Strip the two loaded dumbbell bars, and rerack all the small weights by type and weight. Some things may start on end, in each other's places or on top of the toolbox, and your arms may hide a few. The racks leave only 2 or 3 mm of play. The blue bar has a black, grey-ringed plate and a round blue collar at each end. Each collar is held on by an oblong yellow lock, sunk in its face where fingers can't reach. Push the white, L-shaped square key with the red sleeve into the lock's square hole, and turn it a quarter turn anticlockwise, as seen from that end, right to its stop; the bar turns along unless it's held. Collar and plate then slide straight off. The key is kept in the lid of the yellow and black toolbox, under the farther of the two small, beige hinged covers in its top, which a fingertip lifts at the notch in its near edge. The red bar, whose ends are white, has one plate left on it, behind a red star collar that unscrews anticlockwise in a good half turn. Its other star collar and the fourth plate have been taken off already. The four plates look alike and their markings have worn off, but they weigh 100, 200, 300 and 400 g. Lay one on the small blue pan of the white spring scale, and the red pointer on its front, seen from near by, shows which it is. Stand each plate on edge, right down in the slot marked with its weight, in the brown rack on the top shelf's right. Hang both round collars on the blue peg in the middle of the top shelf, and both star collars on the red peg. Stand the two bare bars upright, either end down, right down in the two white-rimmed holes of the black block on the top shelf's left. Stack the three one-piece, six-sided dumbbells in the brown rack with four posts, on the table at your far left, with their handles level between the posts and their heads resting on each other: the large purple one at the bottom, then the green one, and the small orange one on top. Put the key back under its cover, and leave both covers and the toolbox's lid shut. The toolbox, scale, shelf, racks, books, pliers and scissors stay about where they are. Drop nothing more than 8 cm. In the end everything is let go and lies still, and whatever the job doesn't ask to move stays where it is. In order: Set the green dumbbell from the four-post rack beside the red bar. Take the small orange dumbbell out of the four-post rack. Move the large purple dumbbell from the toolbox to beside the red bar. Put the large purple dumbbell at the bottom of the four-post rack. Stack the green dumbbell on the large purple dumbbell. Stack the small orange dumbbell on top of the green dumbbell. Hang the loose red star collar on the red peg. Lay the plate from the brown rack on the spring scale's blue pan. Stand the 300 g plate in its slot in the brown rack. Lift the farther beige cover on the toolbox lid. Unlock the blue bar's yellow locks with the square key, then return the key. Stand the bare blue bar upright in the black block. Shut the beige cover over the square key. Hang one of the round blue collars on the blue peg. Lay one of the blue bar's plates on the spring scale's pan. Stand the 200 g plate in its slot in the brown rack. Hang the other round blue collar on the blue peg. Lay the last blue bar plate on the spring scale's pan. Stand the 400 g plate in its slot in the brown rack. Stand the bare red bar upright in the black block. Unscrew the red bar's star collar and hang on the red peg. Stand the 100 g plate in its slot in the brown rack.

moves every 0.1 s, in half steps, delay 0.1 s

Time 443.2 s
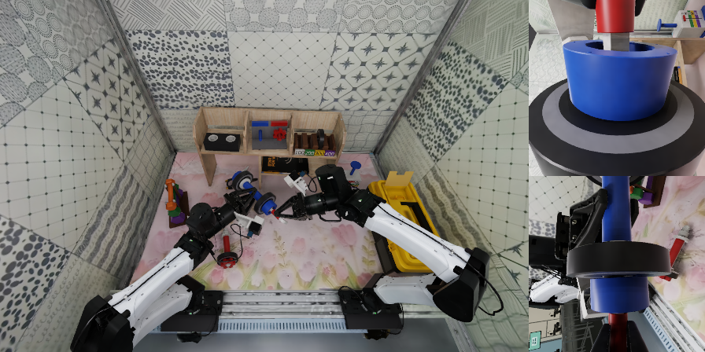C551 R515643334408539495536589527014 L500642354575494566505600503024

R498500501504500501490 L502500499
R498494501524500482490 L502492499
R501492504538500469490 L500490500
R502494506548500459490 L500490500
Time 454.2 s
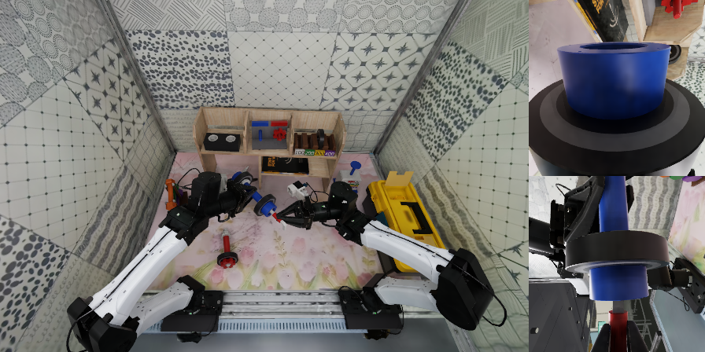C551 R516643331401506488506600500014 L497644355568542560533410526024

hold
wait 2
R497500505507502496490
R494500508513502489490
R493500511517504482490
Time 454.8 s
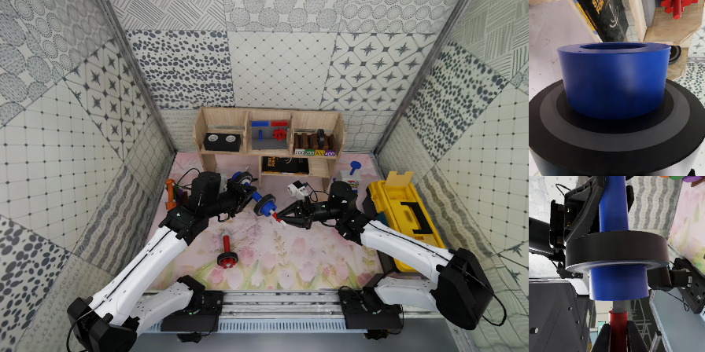C551 R516642331401508488507600501014 L497644355567542561533409526024

R493500511522504478490 L503500497
R495504510525504475490 L507504496
R494506508529504474490 L509508495496504499490
R496508508531504473490 L511510494494506500490
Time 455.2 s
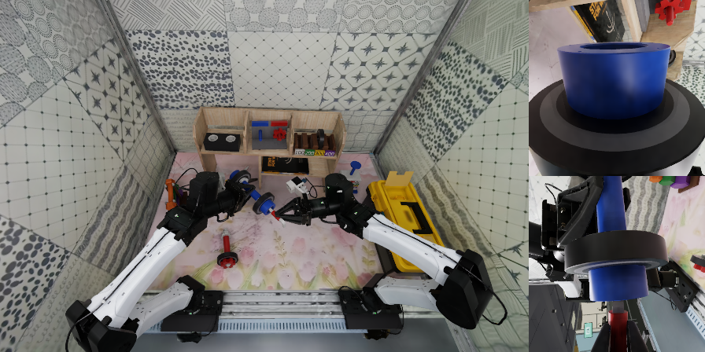C551 R515642332402518489517598508014 L496642356566541563533409525024

R497508505531504473490 L512510492494506500490
R501508502525502481490 L514510491494508500490
R504510501515500489490 L511510494496506501490
R505510503500500506490 L509510495496506501490
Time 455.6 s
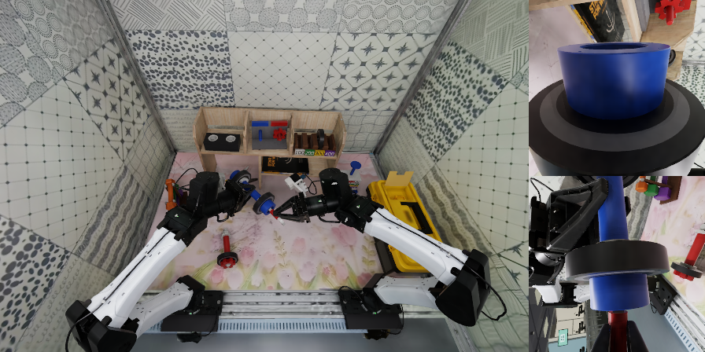C551 R514642333405530493528594519014 L496642356567541562532409525024

R506508506485500519490 L507510496496504501490
R503506503490500516490 L507506496
R501500497499498504490 L507502496
R501494497518500484490 L507494496
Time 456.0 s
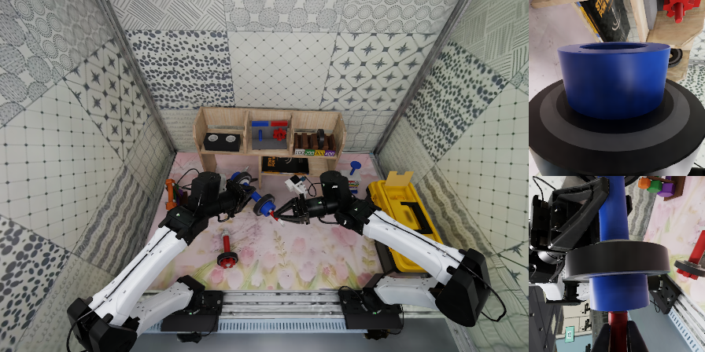C551 R514643333404525492524596515014 L496644356566543561534410527024

R503494501532502469490 L505494496
R501496502548504453490 L503494497
R501498502560502445490 L503496497
R501502504568500438490 L503500497
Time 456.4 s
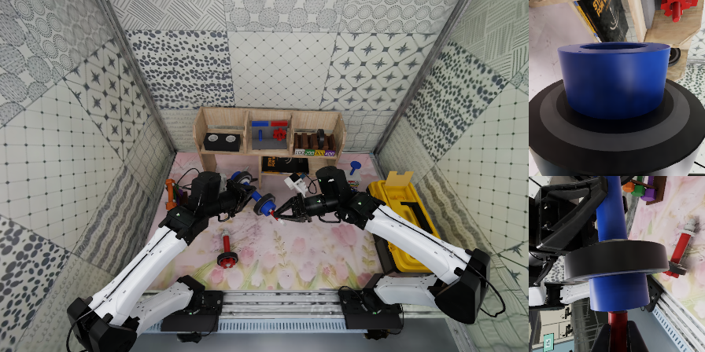C551 R514642333411546499544586527014 L497644356567542561533409527024

R501504504571498435490 L503500497
R501504504571496435490 L503500497
R502502506569496435490
R500502506568496436490
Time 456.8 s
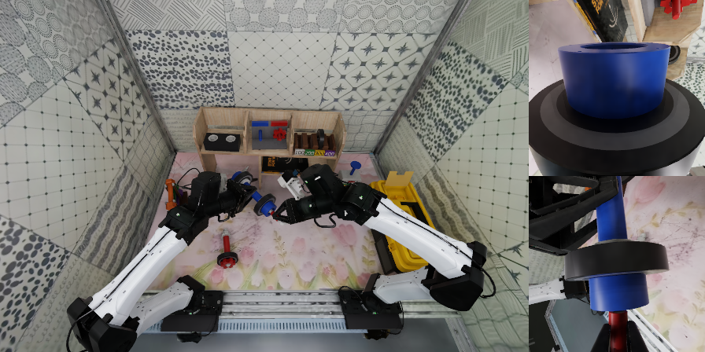C551 R514643332430570515567557548014 L497644355568542560533409526024

R501502508565496435490
R499502509565496435490
R497500509565496435490 L497502503
R497500509561498440490 L497502503
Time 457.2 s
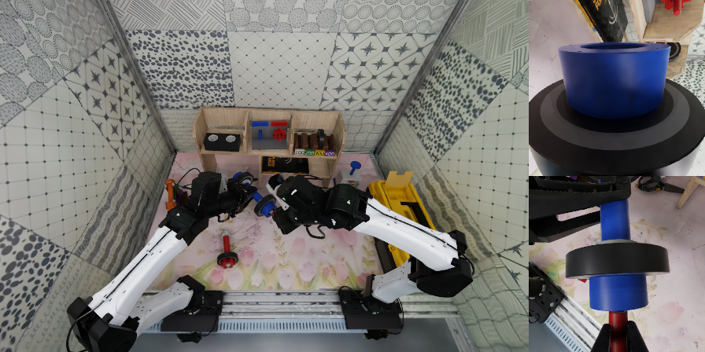C551 R515643331458582539579511561014 L498644355569542559533409526024

R495498510557498444490 L495500504
R495498510548500455490 L495500504
R493496511542500461490 L496500506
R492496509530500476490 L496500506
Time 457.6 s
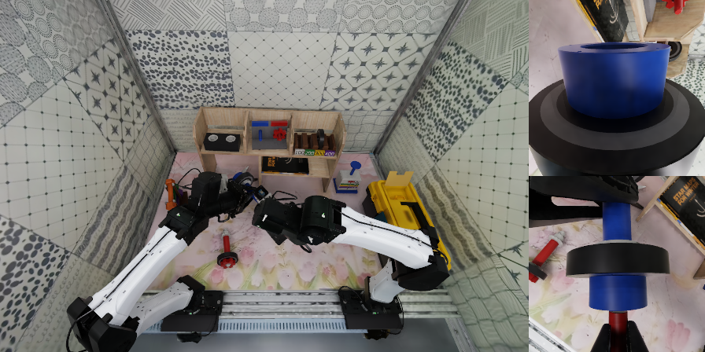C551 R515643331482578560575471560014 L498644354569543559533410526024

R492496507522500482490 L496498506
R490496508515500493490 L496500506
R490496508511500496490 L496500506
R490496508509500501490 L496498506
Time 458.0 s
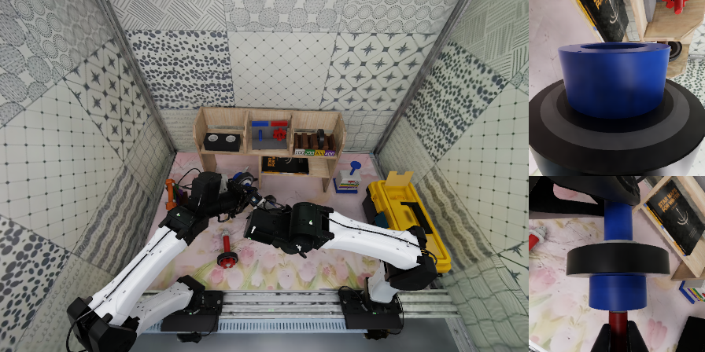C551 R515643331490574567570458557014 L498644354569543559533410526024

R490496508507500502490 L496500506
R490496508507500502490 L496500506
R490496508507500502490 L496500506
R489498506507500502490 L495500504
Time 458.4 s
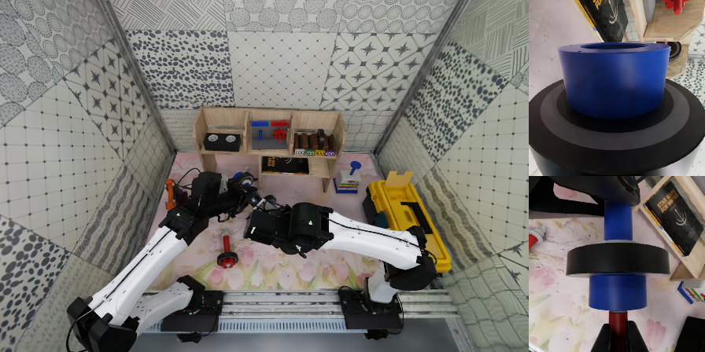C551 R515643332490573567570457557014 L498644355569542559533409526024

R489498504 L497502503
R490498503 L496502501
R490500501 L498504501
R490500501 L497504499
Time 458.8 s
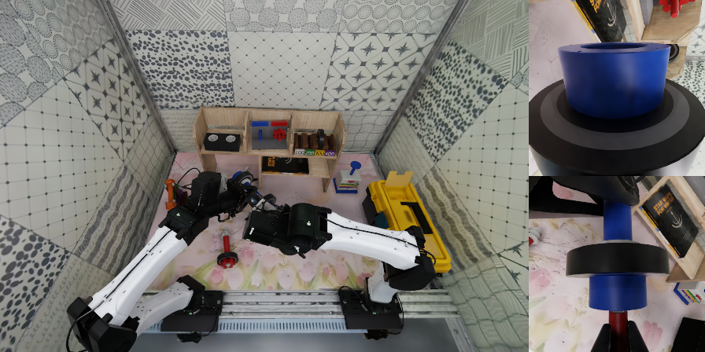C551 R515643332491572569569455556014 L497643355568542560533409526024

R489500499 L497504499
R489500499503500503490 L497504499
R491500499504500501490 L497504499
R491500499511500494490 L499504498
R491500499515500489490 L499504498
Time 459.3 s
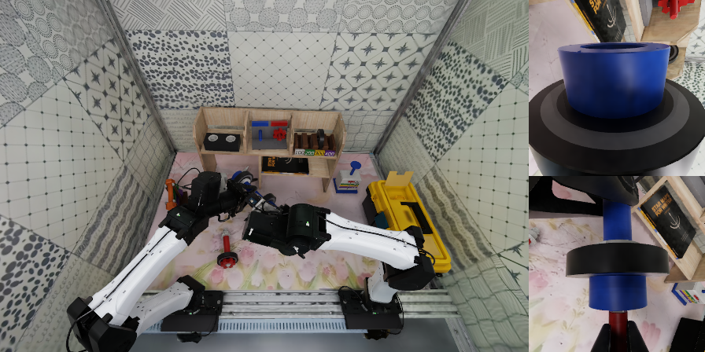C551 R515643333492570571568452555014 L497643355568542561533409526024

R491500499513500489490 L499504496
R493498498511500490490 L501504496
R493498498508500493490 L501504496
R495498497506500494490 L501506496
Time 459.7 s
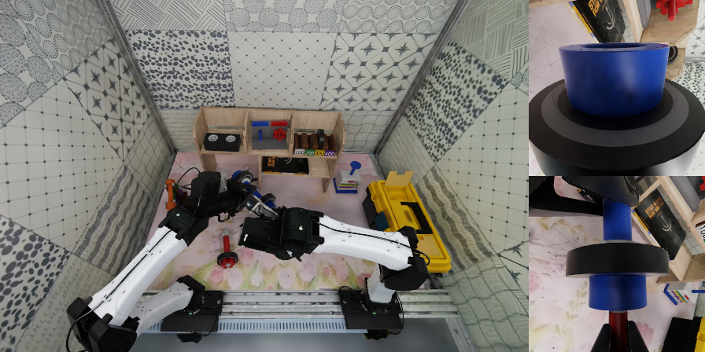C551 R515643333495567574567447552014 L497643356567541562534409524024

R495500497504498494490 L501508496493502498490
R495500497503498497490 L503508495493502498490
R495500497 L503508495493502498490
R495500497 L503508495493502498490
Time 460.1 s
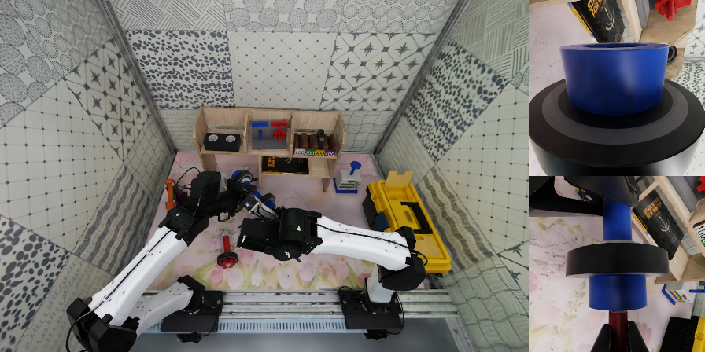C551 R514643333496567574567447551014 L497643356567541562534409524024

R495500497 L503508495493502498490
R495500497 L503508495493502498490
R498500492490496509490 L503508495493502498490
R500498487480494523490 L503508495493502498490
R505498490474496530490 L503508495493502498490
R511496490471498535490 L503508495493502498490
R526496477478500524490 L503508495
R541498466487502511490 L503508495
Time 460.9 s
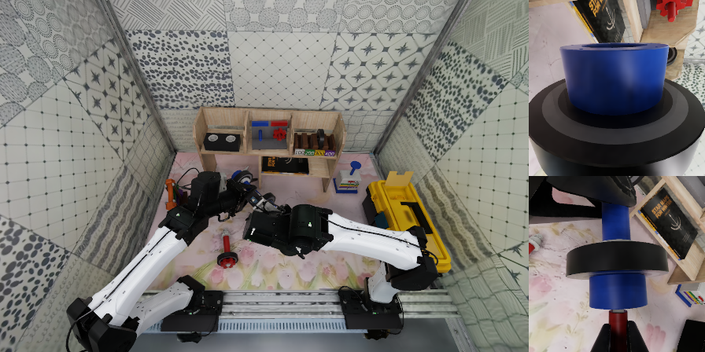C551 R515643333488571570572458555014 L497643356567541562532409526024

R562504450489504506490 L501508496
R581508440490506503490 L496508499
R619516465485522507490 L490508508501494504490
R652520501482538510490 L489504510502492506490
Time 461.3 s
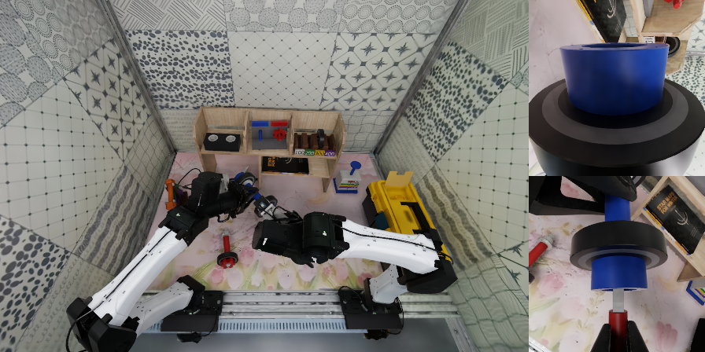C551 R518643326482570569575465556014 L499643354571541557532409526024

R680528536480558511490 L490504509503494503490
R690532548478566511490 L492504509503496503490
R688538542478572511490 L496502506
R684542537478576511490
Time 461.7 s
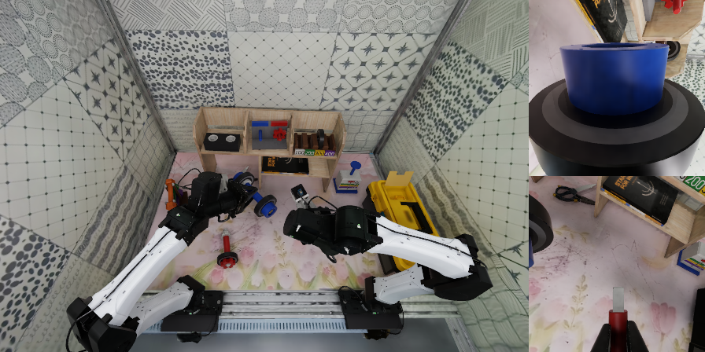C551 R540643335493571570592477533014 L498643354569542559532409527024

R679544532480582515490
R676544529480588517490
R671548528480594517490
R663554529480596517490
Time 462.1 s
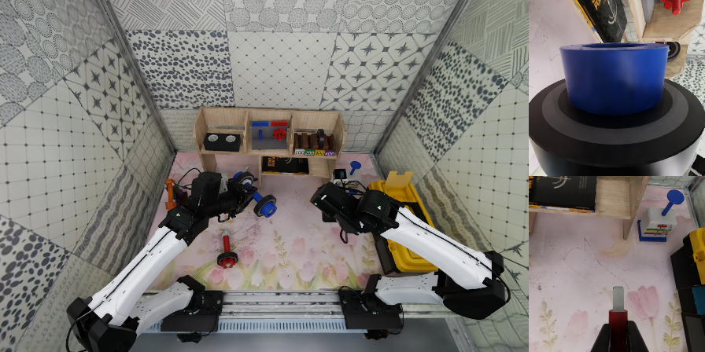C551 R566646347517572567599488487014 L498643355569542559533409526024

R659548530485598519490
R653542530488598523490
R650540529493596523490
R647536526496594527490
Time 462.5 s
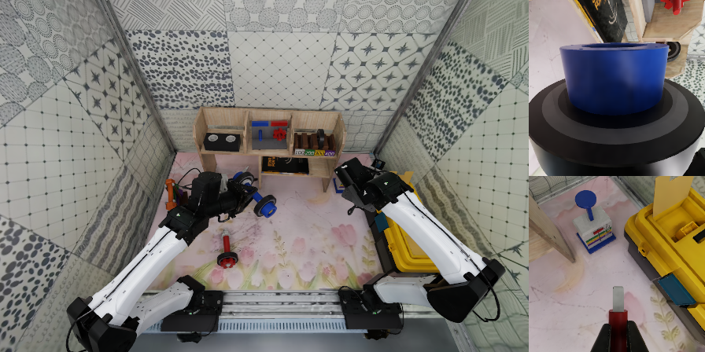C551 R596651360546575548573499431014 L498644355568542559533409526024

R644532523500590527490
R642532521502588527490
R635534521504580526490
R634534524504576524490
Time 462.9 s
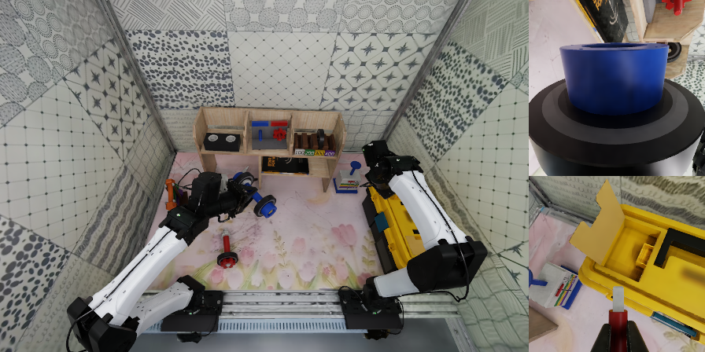C551 R619654369558576530536509407014 L498644355568542559533409526024

R612540516501560523490
R592544510498548520490
R546560491493528517490
R513570483488516516490
